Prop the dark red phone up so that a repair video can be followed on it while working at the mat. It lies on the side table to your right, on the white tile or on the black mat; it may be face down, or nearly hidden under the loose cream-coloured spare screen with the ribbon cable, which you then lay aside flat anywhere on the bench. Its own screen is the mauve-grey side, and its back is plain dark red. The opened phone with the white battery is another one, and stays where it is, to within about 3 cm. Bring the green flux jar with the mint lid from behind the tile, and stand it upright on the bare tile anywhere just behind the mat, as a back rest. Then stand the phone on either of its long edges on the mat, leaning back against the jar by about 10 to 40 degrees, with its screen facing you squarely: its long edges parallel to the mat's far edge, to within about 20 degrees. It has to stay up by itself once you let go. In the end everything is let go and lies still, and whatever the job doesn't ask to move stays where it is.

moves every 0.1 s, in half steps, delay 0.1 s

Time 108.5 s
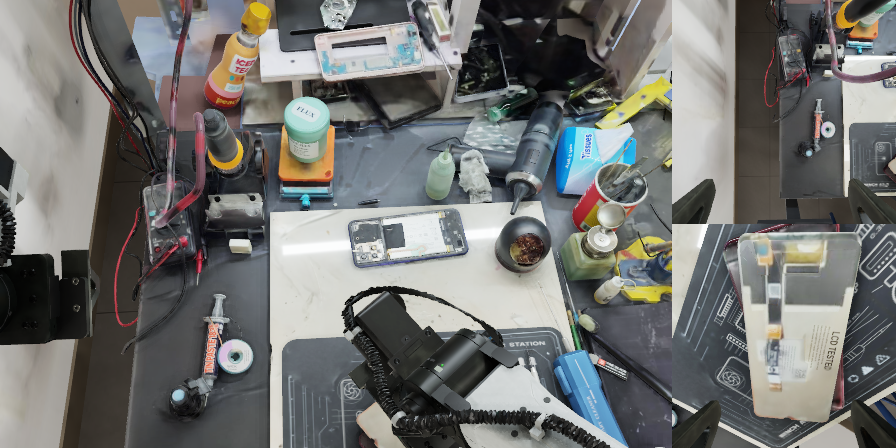C562 R516694288493599509561512422094 L430633304497588547600501505094

R503498495
R503498495
R505498497
R505498497
R503498497
R503498497
R505498497
R503498497
R503498497
R503498497
R503498497
R505498497
R503504497495502495500
R504514499492502493500
R504520499490502490500
R504518499490502492500
R502514502492502493500
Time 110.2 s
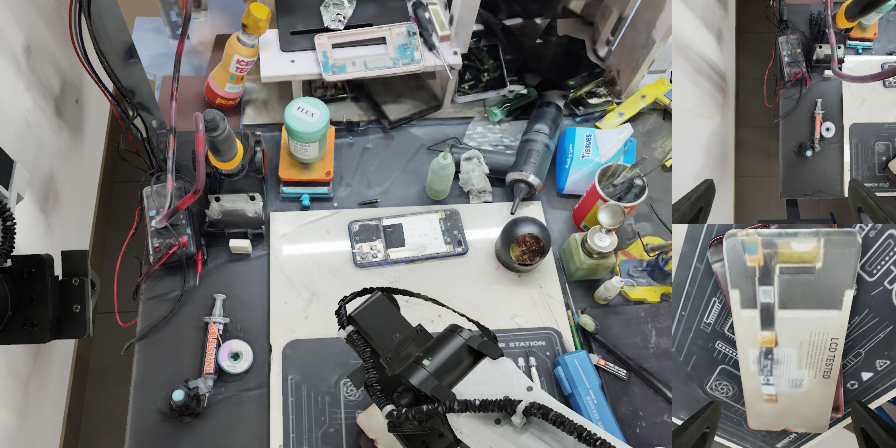C562 R517697287496600505561506421094 L430633304497588547600501505094

R504512501492502493500
R502506502495502495500
R504506501495502495500
R504508499495502495500
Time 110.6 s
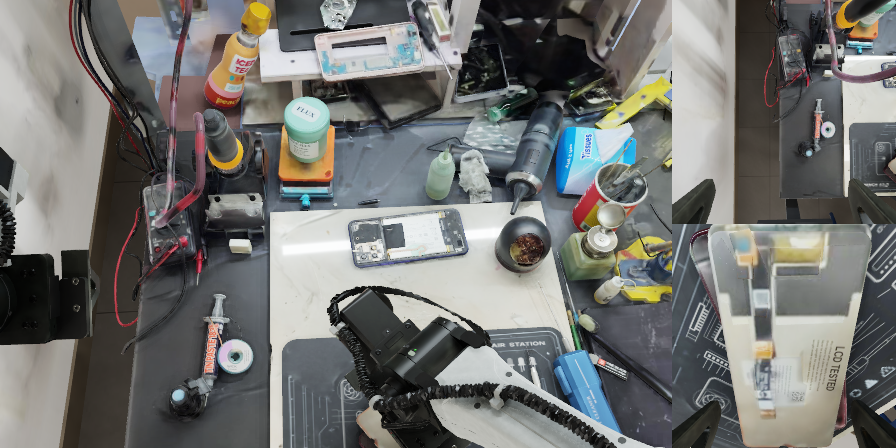C562 R517700287499600502561502421094 L430633304497588547600501505094

R504508499495502495500
R504504499495502497500
hold
R502496502
